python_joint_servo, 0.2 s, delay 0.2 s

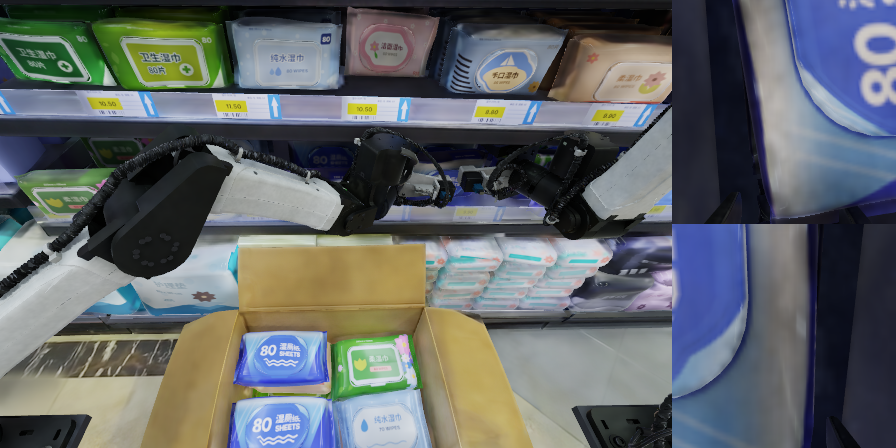R joints 4 120 40 72 -18 -93, 480 -313 87, 92 37 -14, 13 5 99, 50. L joints -56 158 121 26 -30 86, 468 -143 83, 89 -43 -16, -13 9 -99, 51. Camera -73 2 431, 72 -2 -70, -2 -100 1
right.servo_j([0.076, 2.090, 0.697, 1.252, -0.308, -1.618])
right.gripper.move(0.050)
left.servo_j([-0.979, 2.753, 2.106, 0.460, -0.520, 1.506])
left.gripper.move(0.051)

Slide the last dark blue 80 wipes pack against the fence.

right.servo_j([0.071, 1.976, 0.561, 1.259, -0.326, -1.627])
left.servo_j([-1.023, 2.676, 2.005, 0.475, -0.530, 1.488])
left.gripper.move(0.050)
